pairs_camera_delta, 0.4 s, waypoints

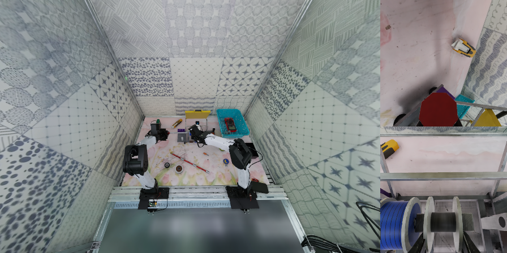R 60 61 941, 0 -14 99, 100 -1 0, 36. L -204 59 966, 33 -10 94, -1 -100 -10, 18. Camera 887, 0 -63 -77

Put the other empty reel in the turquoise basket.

R: position x=+16 y=-1 z=-65 rotation rx=-0.7 ry=-0.3 rz=-0.1 grip=-10 | L: grip=-14
